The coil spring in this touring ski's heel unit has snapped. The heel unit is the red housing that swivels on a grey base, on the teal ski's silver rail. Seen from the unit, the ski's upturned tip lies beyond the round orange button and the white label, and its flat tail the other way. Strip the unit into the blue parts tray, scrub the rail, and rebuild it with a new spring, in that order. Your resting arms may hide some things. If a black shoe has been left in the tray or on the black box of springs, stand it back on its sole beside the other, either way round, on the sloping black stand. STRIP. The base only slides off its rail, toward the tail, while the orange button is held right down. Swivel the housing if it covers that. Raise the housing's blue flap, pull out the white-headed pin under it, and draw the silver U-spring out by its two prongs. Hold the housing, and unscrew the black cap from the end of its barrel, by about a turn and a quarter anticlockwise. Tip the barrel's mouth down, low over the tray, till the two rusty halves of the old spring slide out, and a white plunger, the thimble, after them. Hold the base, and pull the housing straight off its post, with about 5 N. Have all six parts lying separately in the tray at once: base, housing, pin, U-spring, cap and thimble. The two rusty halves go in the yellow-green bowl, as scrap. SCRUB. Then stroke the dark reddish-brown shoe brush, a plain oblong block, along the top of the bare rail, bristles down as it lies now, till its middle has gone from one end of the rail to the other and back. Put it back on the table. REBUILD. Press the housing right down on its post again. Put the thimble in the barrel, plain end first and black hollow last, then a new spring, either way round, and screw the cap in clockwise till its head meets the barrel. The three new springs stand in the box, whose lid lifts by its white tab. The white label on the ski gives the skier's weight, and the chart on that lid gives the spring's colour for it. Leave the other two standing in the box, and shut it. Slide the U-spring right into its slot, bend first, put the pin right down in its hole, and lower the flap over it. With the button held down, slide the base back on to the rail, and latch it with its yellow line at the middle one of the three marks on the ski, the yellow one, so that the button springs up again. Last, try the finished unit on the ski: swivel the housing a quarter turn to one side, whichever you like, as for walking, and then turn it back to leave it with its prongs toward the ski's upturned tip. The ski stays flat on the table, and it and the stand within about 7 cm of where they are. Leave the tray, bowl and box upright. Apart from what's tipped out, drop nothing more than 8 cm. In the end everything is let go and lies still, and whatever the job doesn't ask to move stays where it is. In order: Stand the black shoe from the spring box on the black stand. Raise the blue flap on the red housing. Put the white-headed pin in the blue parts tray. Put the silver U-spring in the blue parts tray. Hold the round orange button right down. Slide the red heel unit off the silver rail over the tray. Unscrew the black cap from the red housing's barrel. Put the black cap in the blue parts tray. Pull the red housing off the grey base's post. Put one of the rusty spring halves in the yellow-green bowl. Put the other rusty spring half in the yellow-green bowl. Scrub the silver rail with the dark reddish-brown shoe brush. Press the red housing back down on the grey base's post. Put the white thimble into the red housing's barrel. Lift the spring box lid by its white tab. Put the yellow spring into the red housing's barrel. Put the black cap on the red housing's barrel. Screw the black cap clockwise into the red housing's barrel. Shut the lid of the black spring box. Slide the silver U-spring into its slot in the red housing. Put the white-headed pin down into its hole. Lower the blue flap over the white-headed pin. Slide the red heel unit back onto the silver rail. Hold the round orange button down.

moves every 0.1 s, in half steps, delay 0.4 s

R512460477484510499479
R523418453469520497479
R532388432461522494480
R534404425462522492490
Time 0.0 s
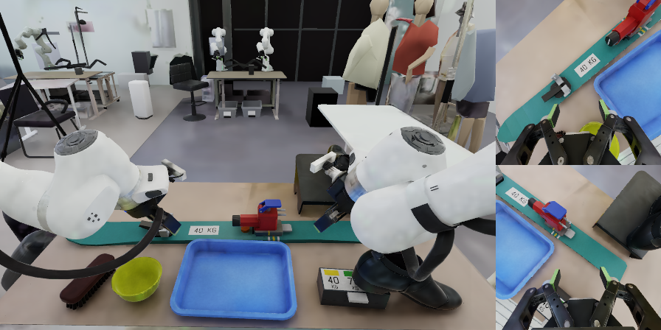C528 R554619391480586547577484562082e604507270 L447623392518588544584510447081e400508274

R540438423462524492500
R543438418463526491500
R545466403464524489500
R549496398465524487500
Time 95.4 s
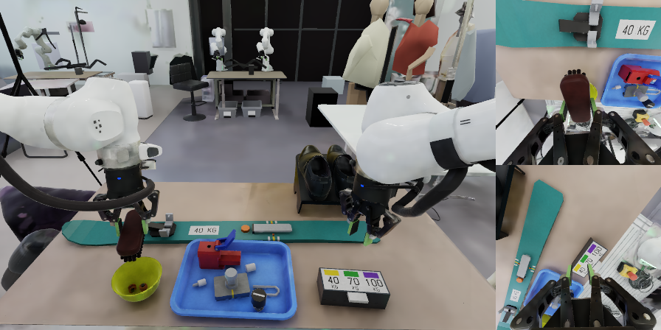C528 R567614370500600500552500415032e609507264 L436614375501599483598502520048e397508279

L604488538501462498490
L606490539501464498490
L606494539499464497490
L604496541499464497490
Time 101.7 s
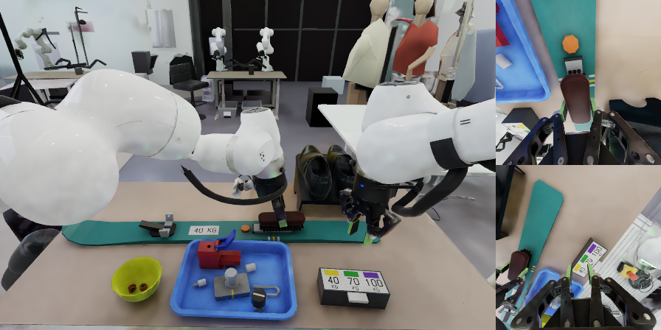C528 R567614370500600500552500415032e609507264 L528636412526597500499500600048e441537322

L508502503
hold
hold
hold
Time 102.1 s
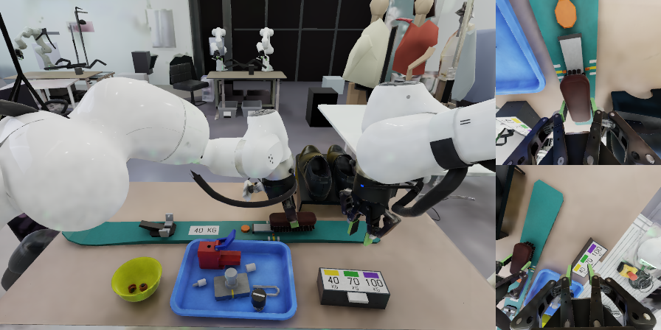C528 R567614370500600500552500415032e609507264 L537636412530595500499500600048e443540323

hold
L494470498501506503490
L491440496501512503490
L464408486501524506490
L442406479505534508490
L417426470505536508490
L409442463503536507490
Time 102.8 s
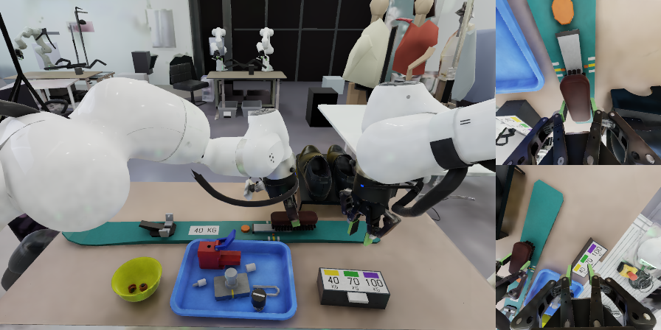C528 R567614370500600500552500415032e609507264 L537633412530595500501499600048e442539323

L398462458503538507490
L396466459504538505490
L394474458502536504490
L391480459501536506490
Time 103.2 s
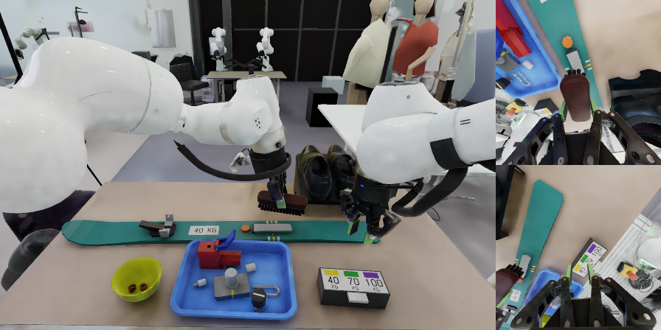C528 R567614370500600500552500415032e609507264 L524615408525597496525497597048e434529317

L391486459501538506490
L394488458502538504490
L391494459501538503490
L388498459500538504490
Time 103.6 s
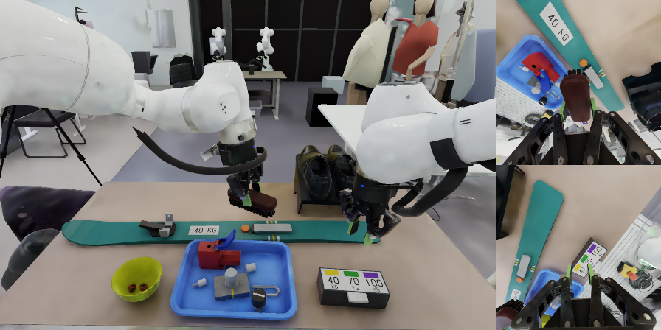C528 R567614370500600500552500415032e609507264 L502608399520598492551497586048e423518307

L391502459500536504490
L393504460501536503490
L391510459499538502490
L390512460497538501490
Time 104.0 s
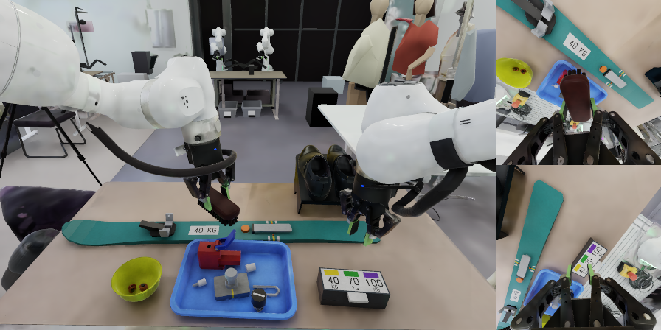C528 R567614370500600500552500415032e609507264 L480607391514598488573498568048e413512297

L393514460496538502490
L393516460498538503490
L394524461497536501490
L396530462497536501490
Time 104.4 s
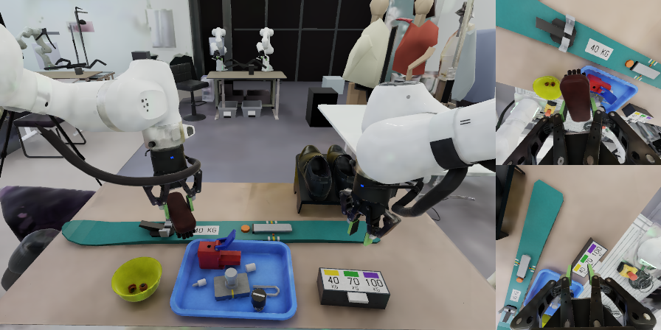C528 R567614370500600500552500415032e609507264 L457608383508598484589500545048e405509287

L396540462496538500490
L401544465496538500490
L406556468496536500490
L410562470496536500490
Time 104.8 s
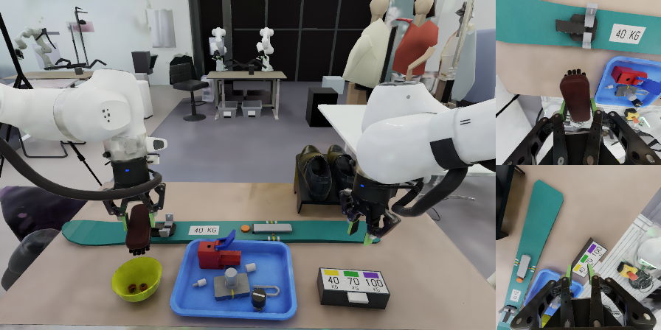C528 R567614370500600500552500415032e609507264 L435613374502598480598502519048e399508280

L432582476494538498490
L445594482494538498490
L473584494497522501490
L490560501500508500490
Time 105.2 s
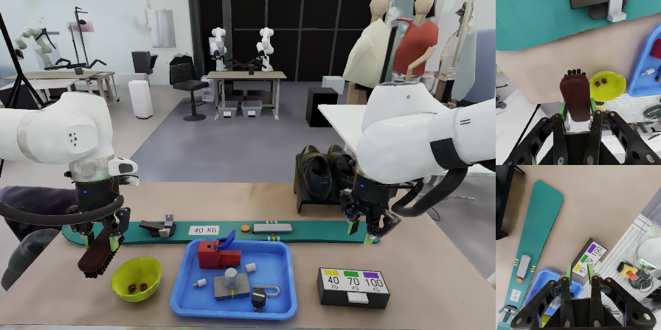C528 R567614370500600500552500415032e609507264 L414623367497597476600501491048e395508277

L500520504
L501506503
L501498503500500500520
L501500503500500500520
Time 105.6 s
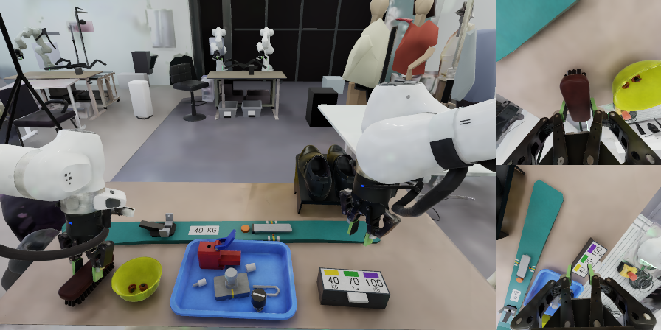C528 R567614370500600500552500415032e609507264 L405640363492596473596500471048e396509283

L501500503500500500520
L502500501500500500514
L500500500500500500505
hold
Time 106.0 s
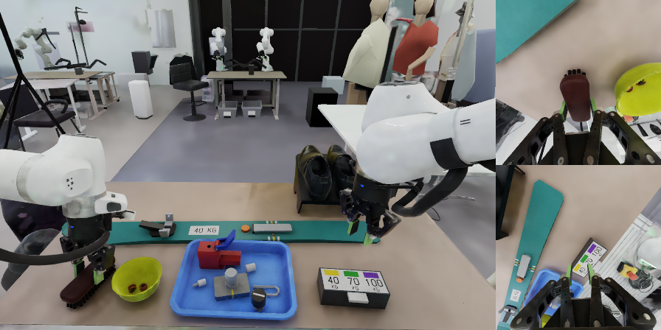C528 R567614370500600500552500415032e609507264 L405642363492596474596500471051e397509284

hold
hold
hold
hold
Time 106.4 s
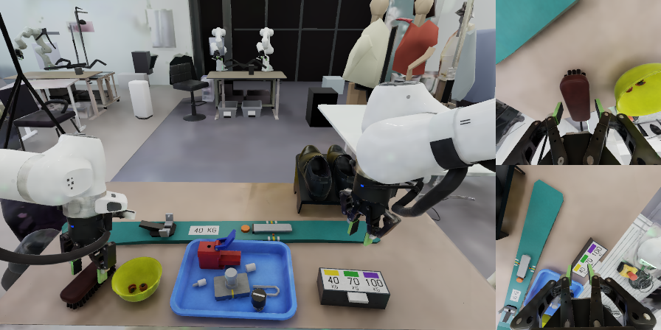C528 R567614370500600500552500415032e609507264 L405642364492596474596500471068e397509284

hold
L502474501500502500495
L502448501500502500495
L535432508502522497495
L567442514505542496500
L597470522505550496500
L595484526505548496500
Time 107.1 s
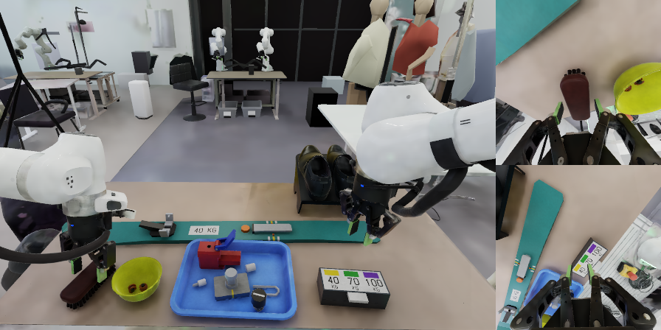C528 R567614370500600500552500415032e609507264 L405639364492596474595500470064e396509283

L593494529503548495500
L599496528503548495500
L601498527502548497500
L599500528504548498500
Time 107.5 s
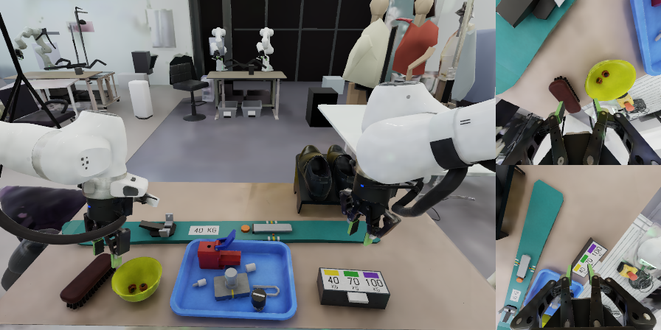C528 R567614370500600500552500415032e609507264 L420629367488597480582498443062e396508279

L599500528503548499500
L598502529503550499500
L598500529502550501500
L598500529502548501500
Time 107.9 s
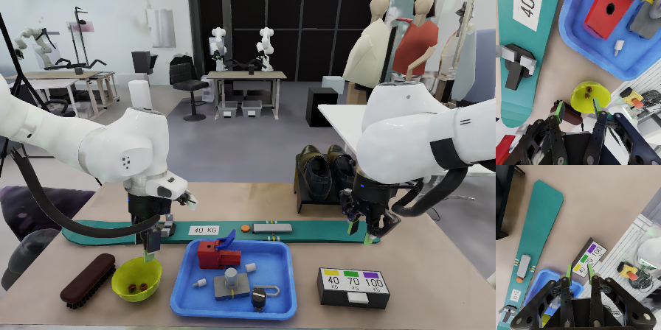C528 R567614370500600500552500415032e609507264 L441629373485598487556498417062e403509286

L598498529502548504500
L598496529501548506500
L556496517500528504500
L515496507499506502500
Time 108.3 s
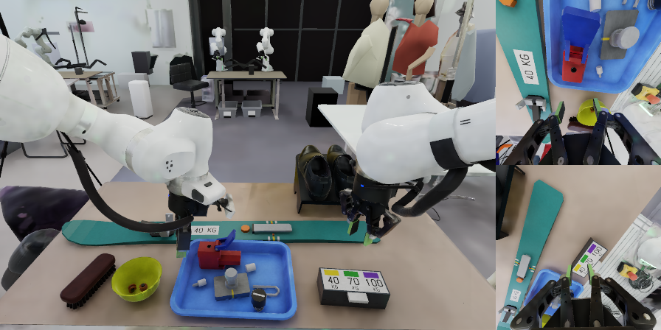C528 R567614370500600500552500415032e609507264 L462629378482598495522499402062e412511293

L488496504
L496498500
hold
hold
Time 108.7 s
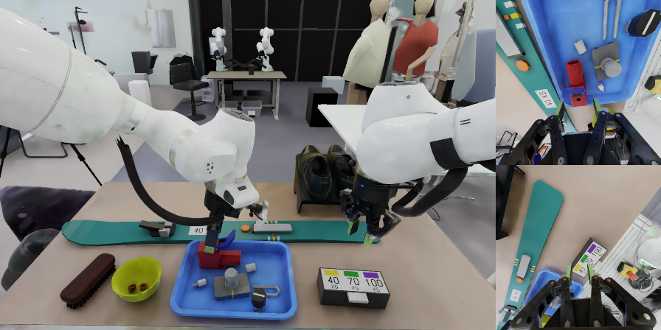C528 R567614370500600500552500415032e609507264 L478629382479598501496500400062e420514299

hold
hold
L500522500
L500544500
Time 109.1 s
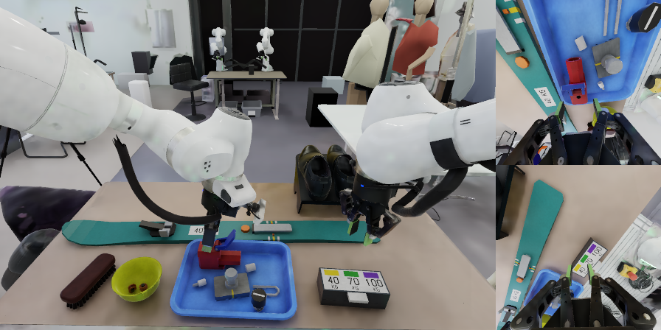C528 R567614370500600500552500415032e609507264 L477629382479598501496500400062e420514299

L502562501
L503558502
L502540501
L499528502
L499512502
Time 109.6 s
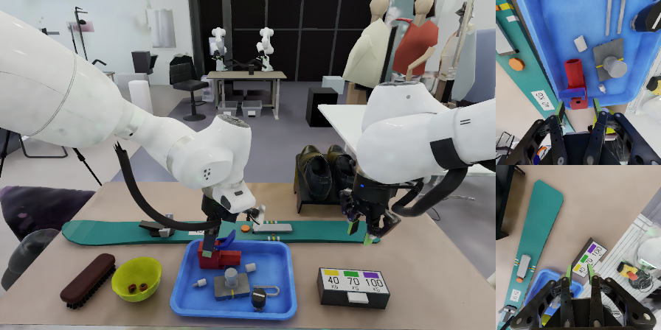C528 R567614370500600500552500415032e609507264 L477635382479598500496499400062e421515300

L499504502
L499500502502500501460
L499502502502500501460
L500502500500500500460
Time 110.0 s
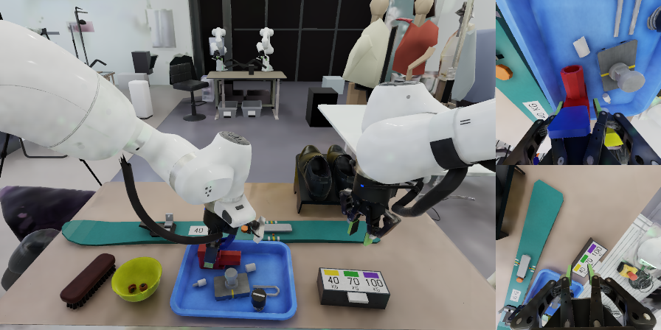C528 R567614370500600500552500415032e609507264 L477642382479598500496499400062e424517303

L500502500500500500460
L500500500500500500460
L500500500500500500460
L500474500500500500460
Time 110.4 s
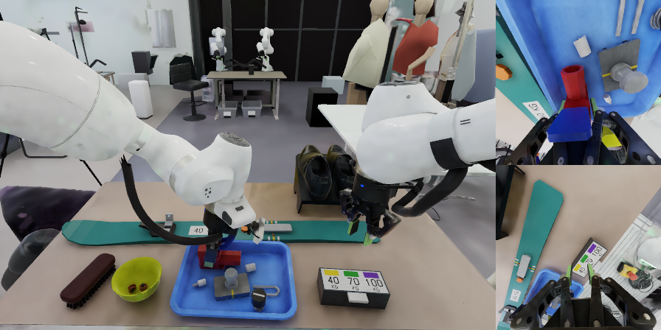C528 R567614370500600500552500415032e609507264 L477643382479598501496500400048e424517303

L500448500
L514424483500492500490
L528422463498486499490
L548442440497484501490
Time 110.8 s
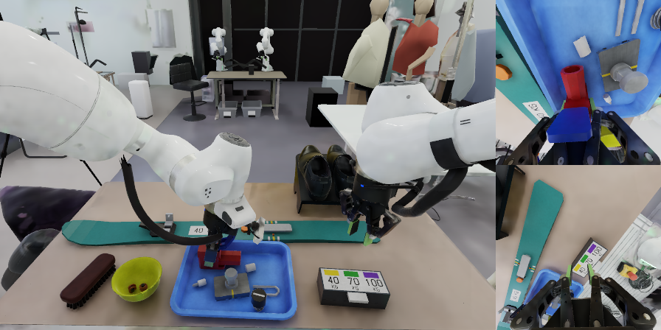C528 R567614370500600500552500415032e609507264 L477642382479598501496500400045e423517303

L553454432497484501490
L558474428499484502490
L558486428500482500490
L536510454500488500490
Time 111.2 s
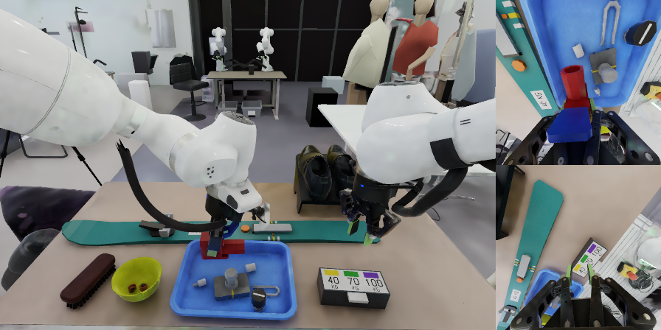C528 R567614370500600500552500415032e609507264 L481629377480598500503500400045e420514298

L515526481
L499526502
L502516501
L500504500
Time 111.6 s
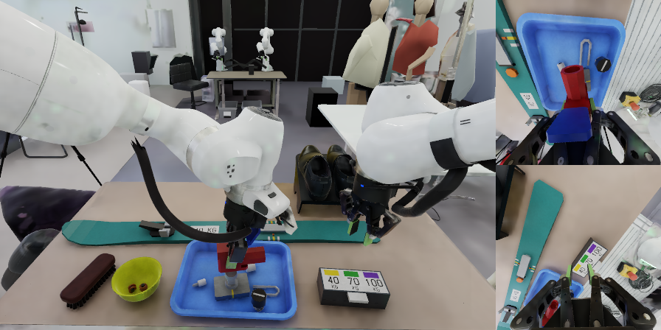C528 R567614370500600500552500415032e609507264 L492625363480598497515500401045e421513294

L500506500
L500506500
hold
hold
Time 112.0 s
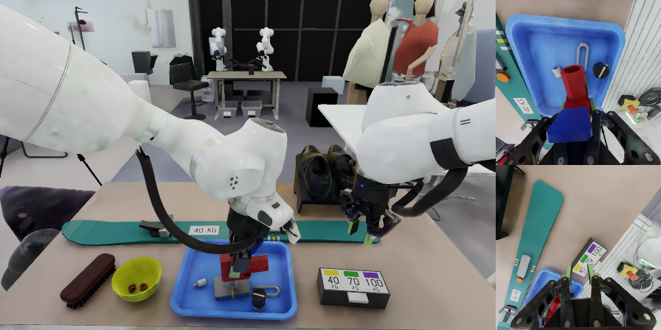C528 R567614370500600500552500415032e609507264 L493629362480598496516499401045e422514295

hold
hold
hold
hold
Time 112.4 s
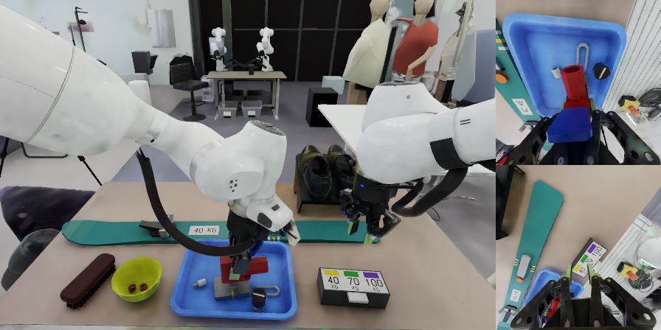C528 R567614370500600500552500415032e609507264 L493630362480598496516500401045e423514295

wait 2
L500518500
L500536500
L502546501
L502538501
L501522503
L499520502
L500514500
L500506500
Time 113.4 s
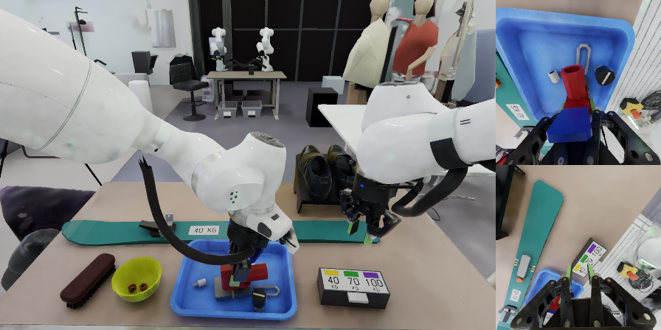C528 R567614370500600500552500415032e609507264 L493636362480598496516500401045e425515297

L500506500
L500506500
L500506500
L500506500
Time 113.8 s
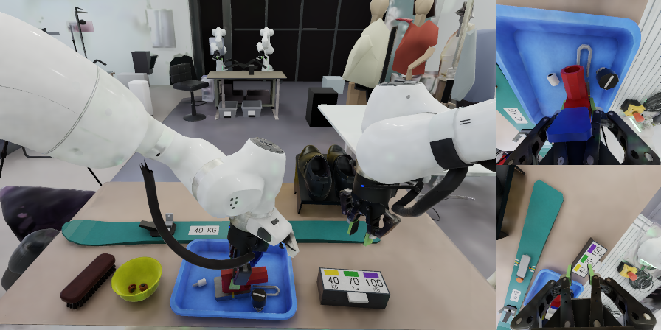C528 R567614370500600500552500415032e608507265 L493639362480598496516500401045e425515297

L500506500
L500506500
L500506500
L500506500
L500506500
L500506500
L500506500
R459514505497504505500 L499476502499498497490
R418528509494508513500 L501448503499500494490
R392538516495510516500 L490430534501502469490
R401536517495512516500 L479434562502506449490
R404528512493512515500 L463466591503506436490
R400530512493510515500 L467486588502506437490
R399534516493510515500 L484494587504506438490
R443520511496506509500 L491494554503506462490
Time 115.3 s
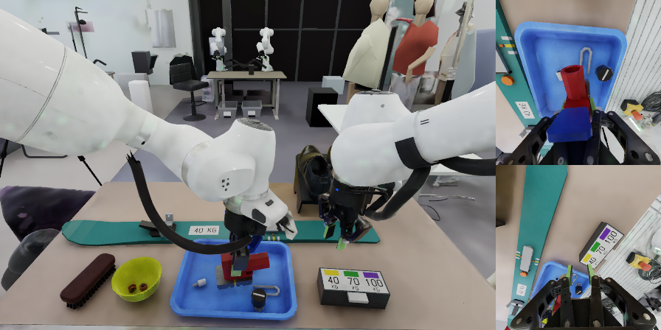C528 R551619371492600497547501412032e604507274 L493629367493600498515499401045e420513294

R444518509496506509500 L490494553504506464490
R466506504498504506500 L503490535503504473490
R435522506496506509500 L484494566504502460490
R460516507497506505500 L491496540503504473490
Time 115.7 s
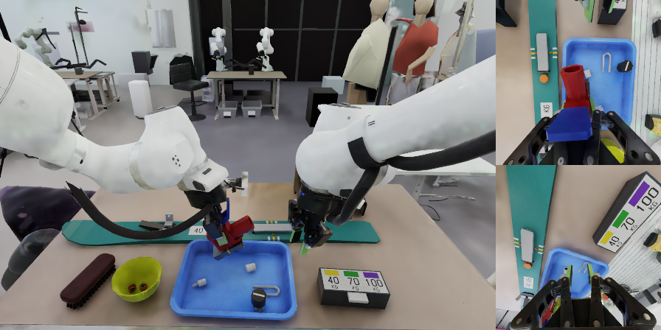C528 R532626374482598493540501408032e597508285 L486626385534594500510496401045e412511293

R437520509495506508500 L489490565505504458490
R421524511494508510500 L484486580507504448490
R396534514492510516500 L474482607510504433490
R437526509496506509500 L483490563506504461490
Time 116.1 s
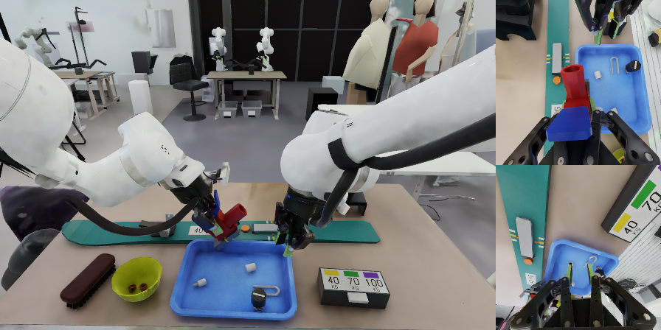C528 R522629375476597492537502407032e593510291 L483626394554584501507497400045e412513299

R486504507 L507490519503502488490
R507490500 L520484494
R505496496 L507488497
R501504498 L495496504
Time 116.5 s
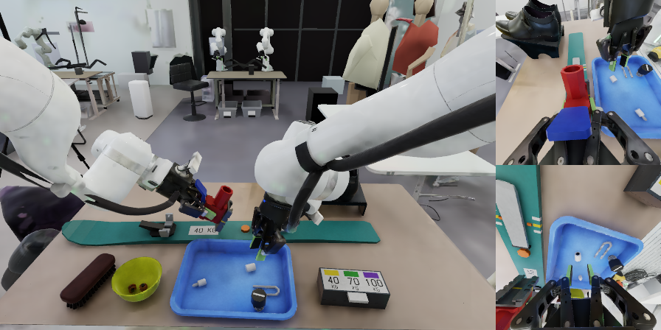C528 R506634377468594489532500405032e587513299 L477625410579561503505499400045e413517309

L502494501
L506494502
L502498501
L500498500
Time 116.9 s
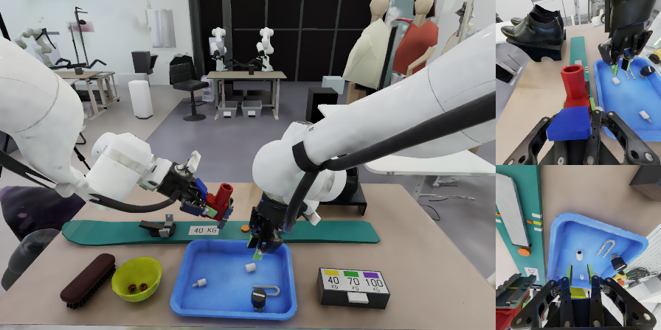C528 R506634377467594489531500405032e586514300 L479624411580560503504500400045e413518311

hold
hold
R501532498
R501564498
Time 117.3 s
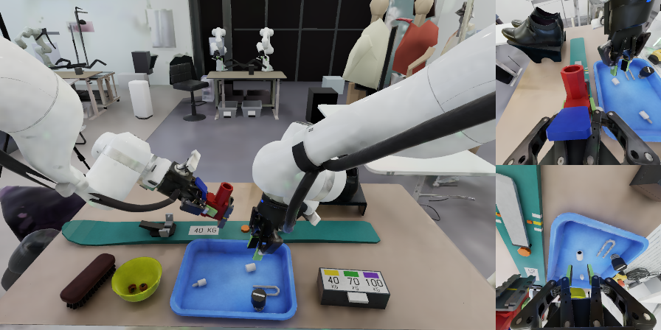C528 R506634377467594490531500405032e586514300 L479623411581559503504500400045e413518311

R501572498500502500500
R497552501
R498516499
R499504497
R501500498499500502468
R501500498499500502468
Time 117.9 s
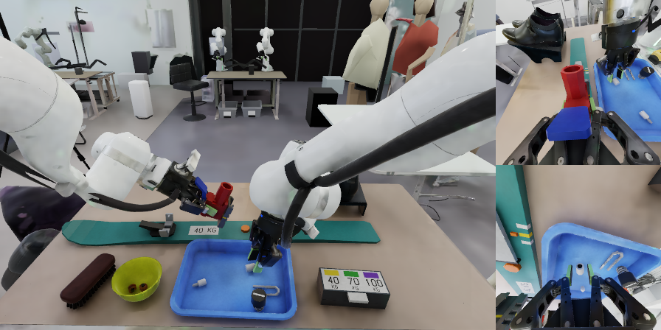C528 R506645377468594490530500405032e583517305 L479623411581559503504500400045e413518311

R501500498500500500470
R501500498500500500479
R501500498500500500482
R501500498500500500483
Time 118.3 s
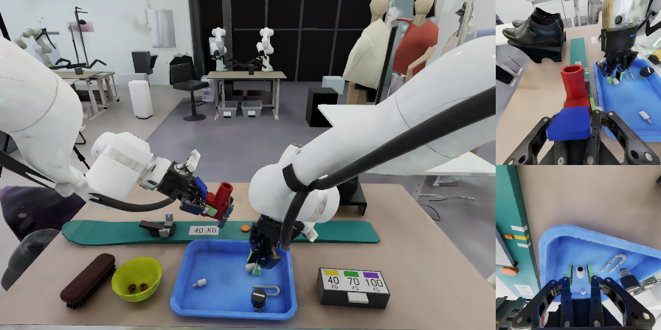C528 R506647377468594490530500405026e582517306 L479623411581559503504500400045e413518311

R500464500502500501483
R500428500501498503490
R498414506516470520490
R499438513525452531490
R499476513522464528490
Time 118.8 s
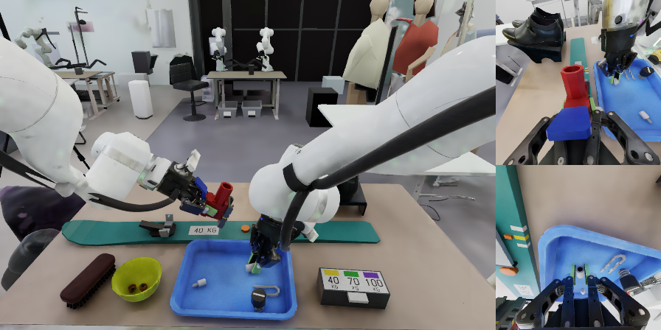C528 R506646377467594490530500405018e583517305 L479623411581559503504500400045e413518311

R495474516526466526490
R491472511521474518490
R495466516524470525490
R499480513520472517490
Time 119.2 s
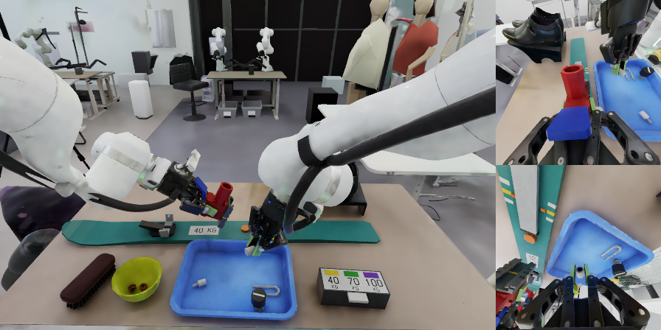C528 R506632379457590493548516414018e588513299 L479623411581559503504500400045e413518311

R491468521527470524490
R493476515524476515490
R490466520530472524490
R494478513525476516490
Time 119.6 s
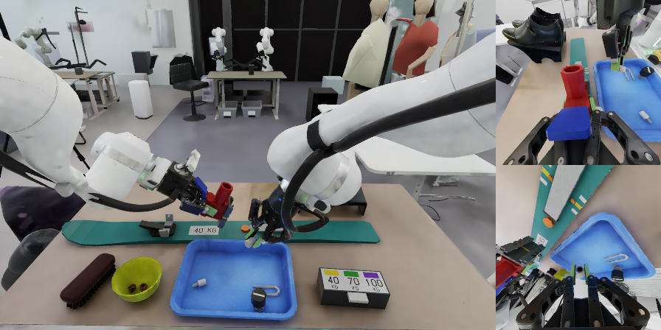C528 R505627382445583497562538431018e590512297 L479623411581559503504500400045e413518311

R492466523531474525490
R495476516528480516490
R489464524539474525490
R491464525550466525490
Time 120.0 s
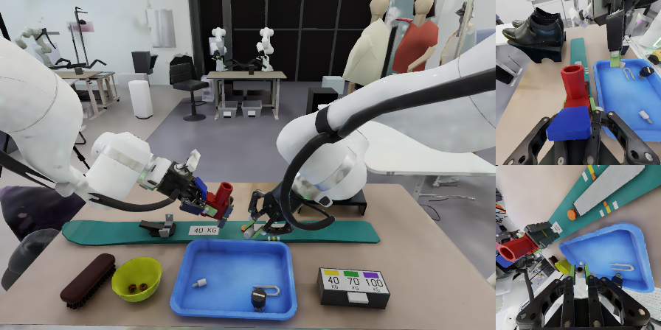C528 R503622385434575500567558454018e591512296 L479623411581559503504500400045e413518311

R491466525539476525490
R495468530543478523490
R485464531558472525490
R489470528541484521490
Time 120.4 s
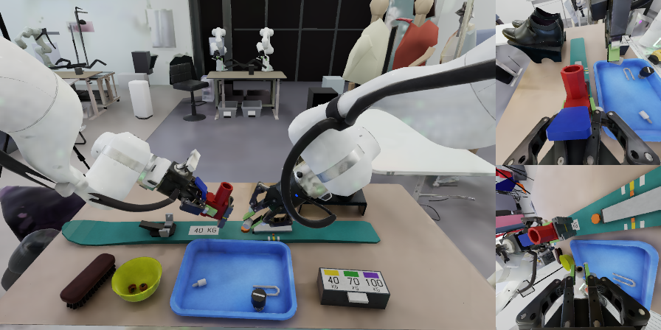C528 R502616389424565504564576485018e592511296 L479623411581559503504500400045e413518311

R495474530544484521490
R483462534566478523490
R481448547576480530490
R489462550577486528490
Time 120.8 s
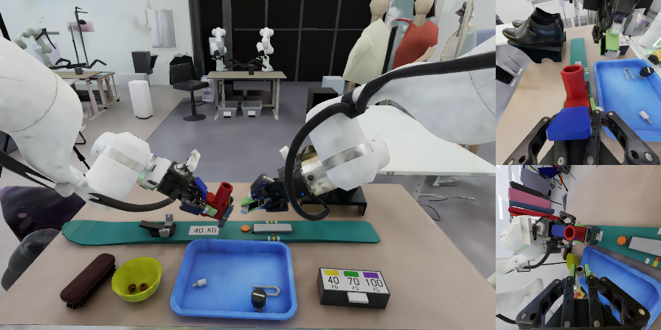C528 R500608395413548509549584523018e593512298 L479623411581559503504500400045e413518311

R481458547578488526490
R478464550579494525490
R475470550579500525490
R472504537562504521490
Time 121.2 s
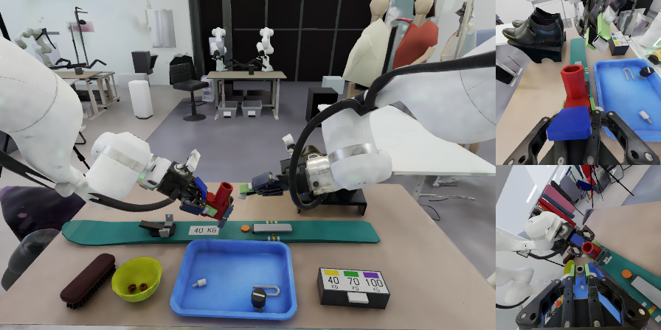C528 R498600402405528514530569566018e593513302 L479623411581559503504500400045e413518311

R470534521544504514490
R479526510520502506490
R490502508505500503490
R502488504
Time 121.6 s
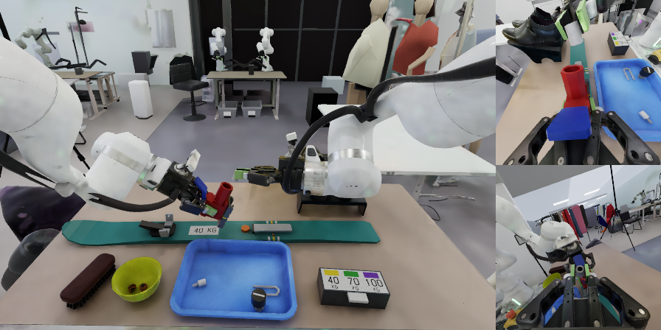C528 R493594411402501519519525595018e592518311 L479623411581559503504500400045e413518311

R502496501
hold
hold
hold
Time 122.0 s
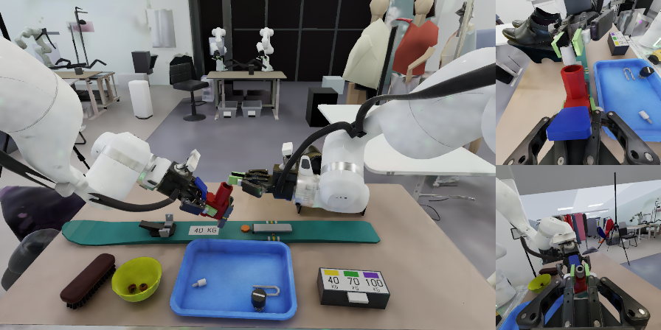C528 R490598413402494520519513597018e590522318 L479623411581559503504500400045e413518311

R497508498
R493518496498500503490
R491524496
R490522501
R492512502
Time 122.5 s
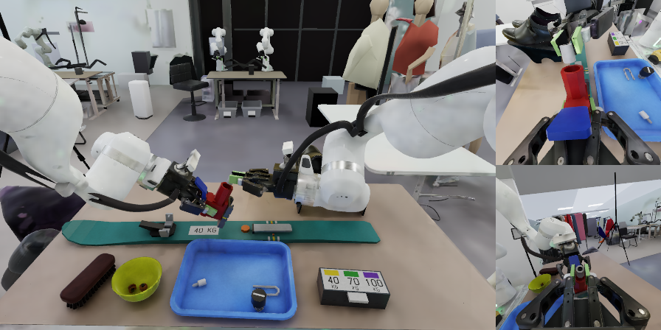C528 R490598413402494520519513597018e590522318 L479623411581559503504500400045e413518311

R496504502
R499500502501500498514
R499500502500500500513
R499500502500500500513
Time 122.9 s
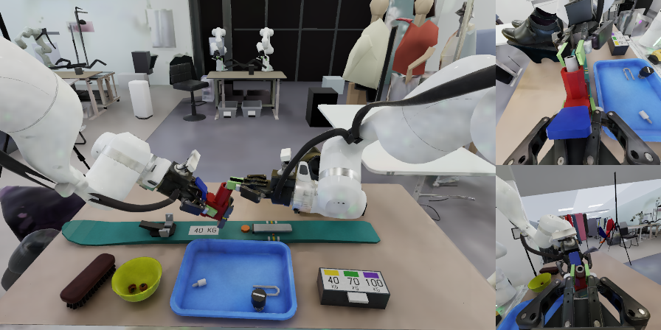C528 R489602412402493519518514597018e589524320 L479623411581559503504500400045e413518311

R500500500500500500506
hold
hold
hold
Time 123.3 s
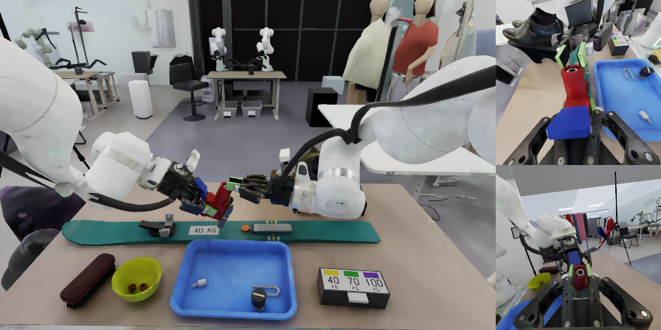C528 R488602412402493519518514597028e588524320 L479623411581559503504500400045e413518311

hold
R528492494498502496475
R556486491497502493475
R566488478486508463478
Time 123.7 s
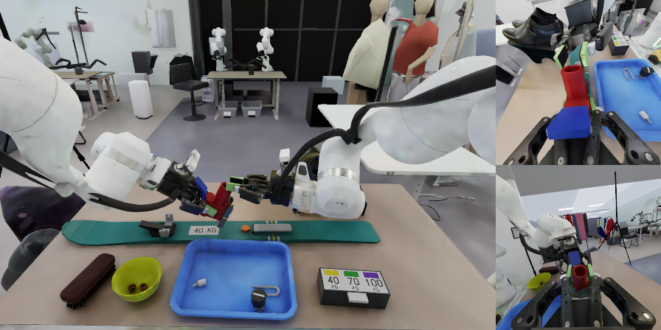C528 R488602412402493519518514597031e589524320 L479623411581559503504500400045e413518311

R554500471474512436487
R539502458468518425500
R539508454466520431500
R550532456468520439500
